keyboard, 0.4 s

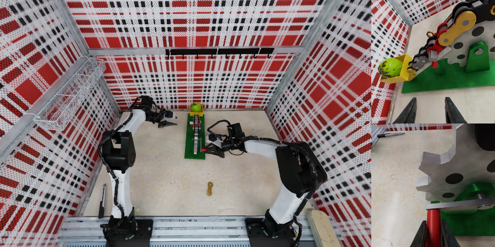R 105 701 393, -88 48 5, 7 2 100, 18. L -69 632 546, 88 44 16, -5 42 -90, 35. Camera 806, -1 77 64, 100 1 0

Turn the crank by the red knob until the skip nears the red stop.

R> d8 f28 w8 k1 e2 l3 x15
